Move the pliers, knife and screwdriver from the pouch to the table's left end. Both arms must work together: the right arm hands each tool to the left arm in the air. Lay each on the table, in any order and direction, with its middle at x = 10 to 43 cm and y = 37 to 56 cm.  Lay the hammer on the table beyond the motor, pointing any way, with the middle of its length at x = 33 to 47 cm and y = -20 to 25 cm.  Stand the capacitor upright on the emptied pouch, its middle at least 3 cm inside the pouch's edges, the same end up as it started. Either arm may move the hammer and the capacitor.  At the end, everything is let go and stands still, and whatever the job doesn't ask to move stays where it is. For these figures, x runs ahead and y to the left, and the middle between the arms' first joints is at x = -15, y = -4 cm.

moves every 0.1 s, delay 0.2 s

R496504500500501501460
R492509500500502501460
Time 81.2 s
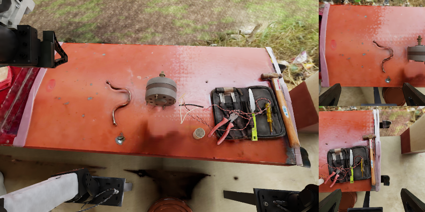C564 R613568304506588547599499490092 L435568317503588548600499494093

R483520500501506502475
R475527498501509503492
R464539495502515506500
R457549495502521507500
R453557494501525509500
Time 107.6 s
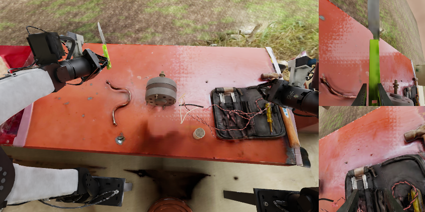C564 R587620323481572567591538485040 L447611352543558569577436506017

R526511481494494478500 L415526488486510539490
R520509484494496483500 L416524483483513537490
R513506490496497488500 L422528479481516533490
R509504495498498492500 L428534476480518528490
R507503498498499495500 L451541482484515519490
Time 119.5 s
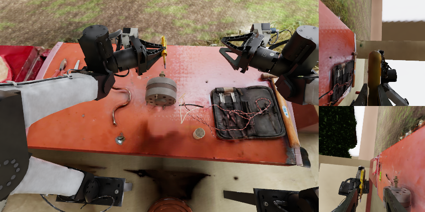C564 R549592348422512562523597510044 L500592345589515544515401503015

R572537491511519459500 L420524544518484542490
R572540486508518458500 L417527539515487545490
R571542478504515456500 L413531531509492547490
R570543474501514455500 L411537526503495549490
R568543467497511455500 L410541519498501549490
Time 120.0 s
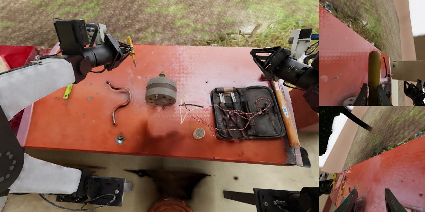C564 R577602346452531582566574511044 L471603359560547564559419504015

R566545462493509455500 L410542513493504548490
R561544457490506456500 L410540504489510546490
R556544454487504458500 L410537499485513544490
R543537460487502465500 L415541492482517539490
R532531467488501473500 L420546489480519535490
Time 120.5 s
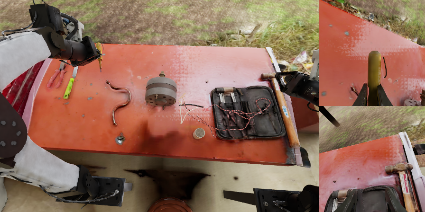C564 R604615333487552584595530497044 L438614362525579556593464509015

R521526474490500481500 L443553489484515525490
R516524477491500486500 L464556493489511516490
R509521482492500491500 L481544494493507508490
R504519486493500495500 L489535490493504503490
R502517489494501498500 L492531488492501501490
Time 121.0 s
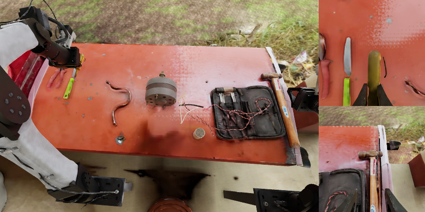C564 R614621324504560580600500495044 L416624361503592540600498496015

R501517489494501500500 L493529489493500500490
R500517490495501501500 L493529489493499499490
R500516490495501501500 L494529489493499499490
R500513492496501501500 L495525490494499499490
R500508495497501501500 L497515494496500499490
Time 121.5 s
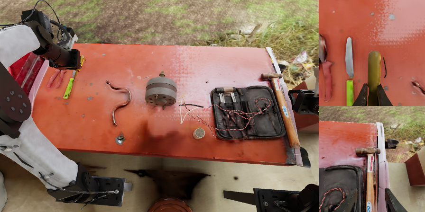C564 R615623322506562578600496495044 L414629360502593537600500493015

R500505497 L499504499
R500503499
R500502500
R500502500
R500502500
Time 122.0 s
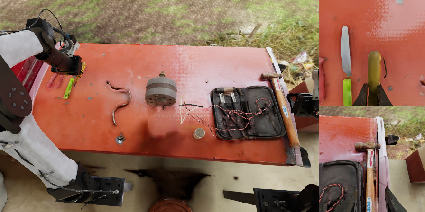C564 R615624321506564577600496495044 L414633358503594534600500493015

R500502500
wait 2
L500498501
L500498501
R500508503498500501500 L500503501
R500517506496500501500 L500508501
R501526511494500502500 L500514501
R501528516493500502500 L501519499
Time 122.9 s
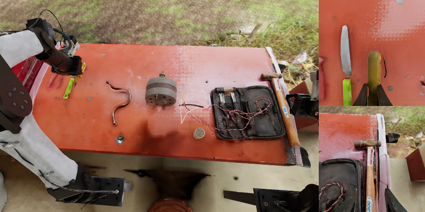C564 R615627321506566575600497495044 L413633358503594533600500493015

R502522517495500502500 L502521495
R503511521499500501500 L503521493
R502502522501499500500 L502518494
R500503518 L502516494
R498503511 L502513494
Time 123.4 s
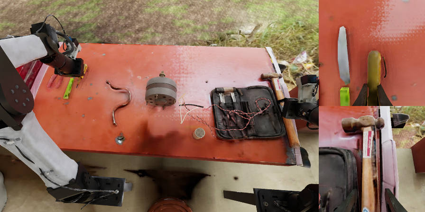C564 R616641323504574567600500494044 L413637359502594535600500493015

R497503506 L503511494
R497503504 L502509494
R497503504 L502508494
R497503504 L502508494
R498503502 L503508494
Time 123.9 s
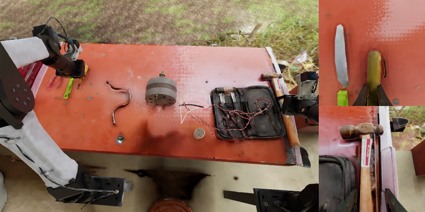C564 R617641326504573568600500494044 L413639359502594535600500493015

R498503501 L502506495
R498503500 L501503498
R498503499
R499503499
R499503499
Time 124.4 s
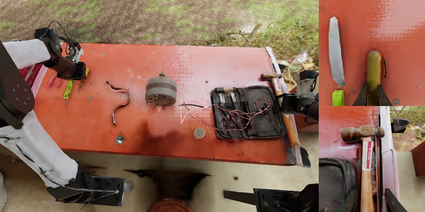C564 R617641327504573568600500494044 L414641358503594534600500493015

R499503499
R499503498
R499503498
R499503498
R499503498498500501460 L500500499500500500540
R499503498498500501460 L500500499500500500540
R502503497499500500474 L500500500500500500533
R502503497499500500474 L500499500500500500507
R501503497499500500474
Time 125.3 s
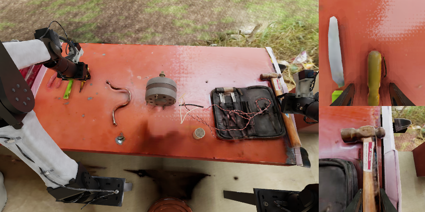C564 R616641327503573568600501495027 L414641358503594534600499493057

R501503497
R502503497
R502503497
R501503497
R501503497
R502503497
R501503497
R502503497
R502503497
R501503497
R501503497
R502503497
R501503497
R501503497
R501503497
R501503497
R502492499502500499490 L500488502503500501500
R503480500505500498490 L499476503506500502500
R504455504513500495490 L499450506513500504500
R505431508521500493490 L498425508519500506500
R493414525526494491490 L514415498523504504500
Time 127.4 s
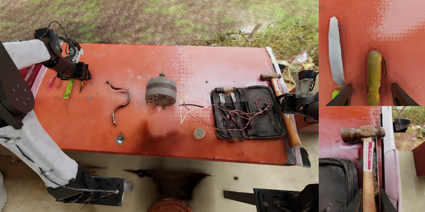C564 R616640326503574567600501495027 L414640358503594535600500493060

R480406539526488491490 L530421486523508502500
R457429551516477494490 L553450468517514497500
R444445560509471497490 L570474460513519494500
R434458566504466499490 L581488454509523492500
R428467564501464500490 L582490453509523492500
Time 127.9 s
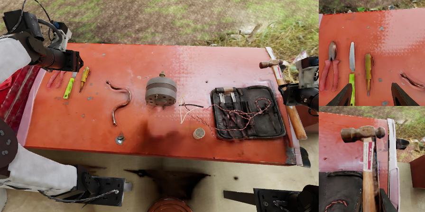C564 R607625333499567574600494507027 L421614353503582558599505487060

R426468563501463501490 L581487454511523492500
R425464565502463502490 L580487453511523491500
R424462566503462504490 L579489451510522491500
R423461565503462506490 L577491450508521490500
R424466562504463507490 L576491450508520490500
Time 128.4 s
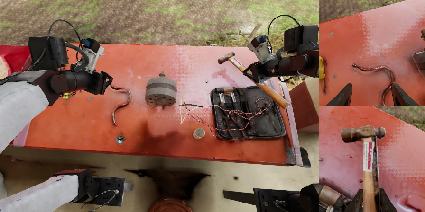C564 R580629353471582550587501549027 L454611333530573562590500457060

R426470560504464508490 L574492450507518490500
R444484546507472509490 L573494449506517490500
R460497534511480510490 L569495450505515491500
R479501518510488509490 L565497452505514492500
R489505512509493508490 L563497453505513492500
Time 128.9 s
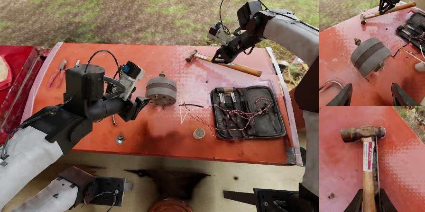C564 R554636372454586522561512578027 L488607312559559555569498428060

R493506507506496506490 L562501454506512493500
R495508501503498505490 L562506455505512494500
R498504499501498503490 L543536468502507497500
R498505497500498503490 L525560481501502500500
R499504496499498502490 L505567492499498504500
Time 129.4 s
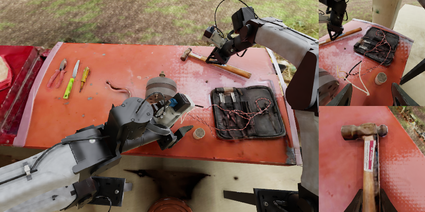C564 R551640377449582526555508583027 L519604291581543540544500410060

R499505496499498502490 L497559495498497505500
R499505496499498502490 L496531498499497502500
R499505496499498502490 L497515498499497502500
R499504496499498502490 L498504498
R499504496 L499501498
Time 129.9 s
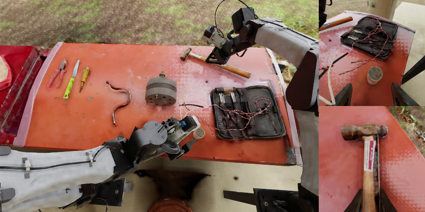C564 R551640377449582526555508583027 L523624288581545539543501410060

R499504496 L499501498
R499505496 L499501498
R499504496 L498501499
R499504496 L499501499
R499505496
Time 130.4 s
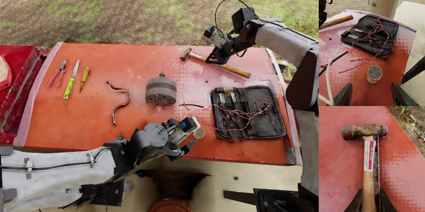C564 R551640377448581526555508583027 L523625288580545540544501410060

R499504496
R499504496
R499505496
R499504496
R499504496
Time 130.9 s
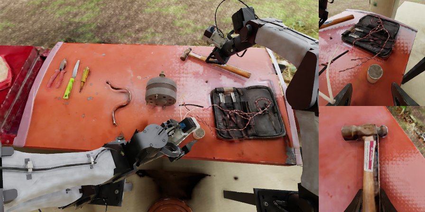C564 R551640377448581526555508583027 L523625288580545541545501411060

R499504496
R499504496
R499504496499498501524 L504506501499501501500
R499504496499498501524 L508512502498501503500
R499504496499499501519 L514522504497501506500
R498495502 L521522507497500507500
R498483502503501502500 L528518510497500505500
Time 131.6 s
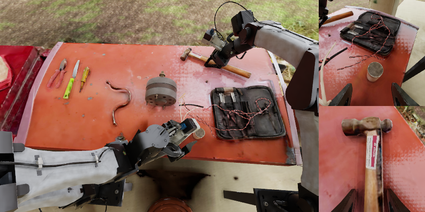C564 R551642376447582524553510584049 L523631288577550539545501411060

R499473503505501502500 L528516510497500505500
R499449505509501502500 L523513510498500504500
R499425507514501503500 L519510508499500503500
R510403505518504503500 L515508507
R521387502520508503500 L513507507499499502500
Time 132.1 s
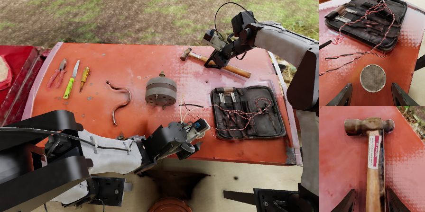C564 R551641375447581524553510584049 L530639290573558536544500410060

R542399490516514501500 L511503506
R562420479510520500500 L510497506
R575444469505525499500 L508497504
R577455465503527498500 L507497504
R572458460502527497500 L507497504
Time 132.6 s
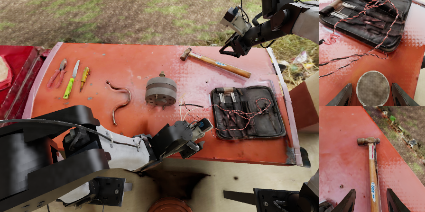C564 R566613367450576541564501577049 L532642291572560536544500410060

R569456458503526497500 L507498504
R567457454503526497500 L505498503
R566461449502527497500 L502500501
R563467445502527497500
R560470442502527497500
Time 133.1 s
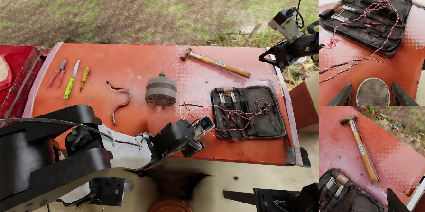C564 R591606349465579550583502555049 L534641292572560536545500411060

R558474439501528497500
R556476438501528496500
R552480437501528496500
R549483436501528496500
R539486446501524496500
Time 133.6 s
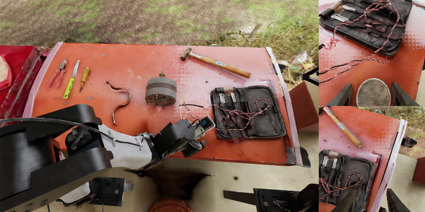C564 R614601323483582554597504524049 L534641292572560536545500411060

R531487457501519496500
R522489471501514496500
R517490478501511496500
R510490487502507495500
R507489492502505495500
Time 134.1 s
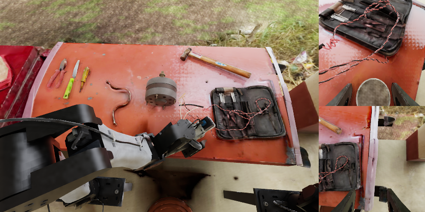C564 R627600304497584554600505498049 L534641292572560536545500411060

R506489495503503495500
R506488496503503495500
R506488496503503495500
R505488497503503495500
R505490498502503496500
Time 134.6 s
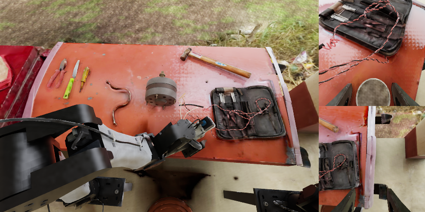C564 R628600302499584554600504495049 L534641292572560536545500411060

R504494499501502498500
R504496500
R503496501
R501496502
R501496502
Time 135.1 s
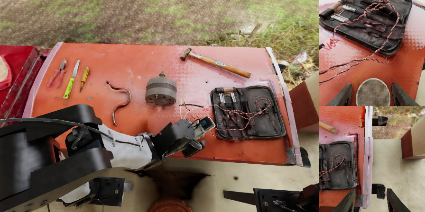C564 R629598301503583555600501493049 L534641292572560536545500411060

R501496502
R501496502
R500496502
R500498501
hold
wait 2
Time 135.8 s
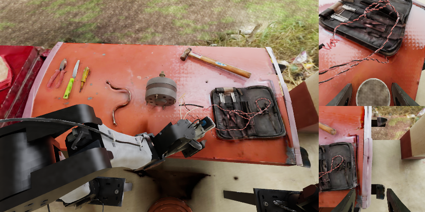C564 R629597301504583556600501493049 L534641292572560536545500411060

L500500500500501500460
L500500500500501500460
L500500500500500500462
L500500500500500500470
L500500500500500500470
L500500500500500500470
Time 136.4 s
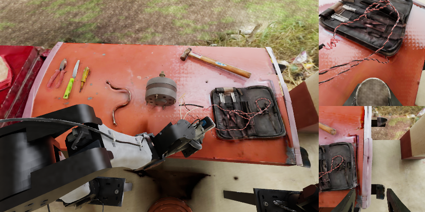C564 R629597301504583556600500493049 L534641292571560536545501411032

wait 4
L502489500501500497490
L505478499503500494490
L510455499505500488490
L515433499508501483490
L532429511507500484490
L546439523505499489490
L559459536502498496490
L563480543499498502490
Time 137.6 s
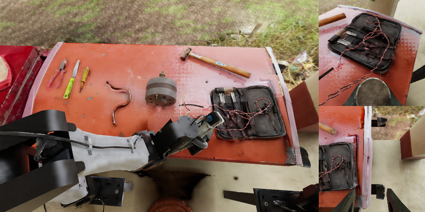C564 R629597301504583556600501493049 L544623294579547539544500410032

L562496546497498506490
L561496550497497506490
L562491552497498505490
L564488552498498504490
L561494550498499503490
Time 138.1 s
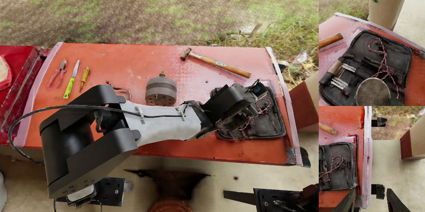C564 R629597301504583556600501493049 L569621309573557538546501411032

L558500547498499503490
L539518534
L522531523500500499490
L506535513
L502530511
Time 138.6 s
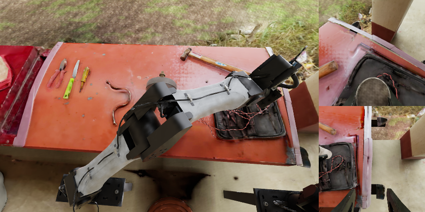C564 R629597301504583556600501493049 L592625325567564537548501412032

L499518509
L496516508
L494516507
L493517506
L493515506
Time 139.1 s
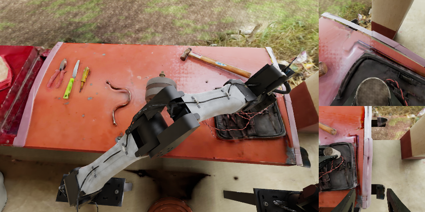C564 R629597301503583556600501493049 L595633327568563537548500412032

L493513506
L493513506
L493513506
L494511506
L496507504
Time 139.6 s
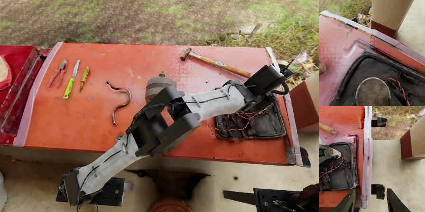C564 R629597301503583556600501493049 L594635327568563537547500412032

L498504501
L499504499
L499504499
L499504499
L499504499
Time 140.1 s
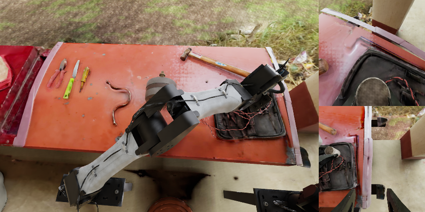C564 R629597301503583556600501493049 L593636328568563537547500412032

L499504499
L499504499
L499504499
L499503499
L499503499
L499503499500500501540
L499503499500500501540
L500502500500500501529
L502494501
L503488501
L504487502
L504487502
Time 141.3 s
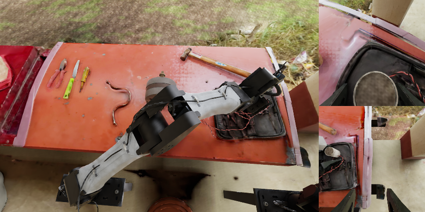C564 R629597301503583556600501493049 L592640328566566536547500412070

L504487502
L504487502
L503488502
L495481497
L486473492
L478451488
L477426488502500497500
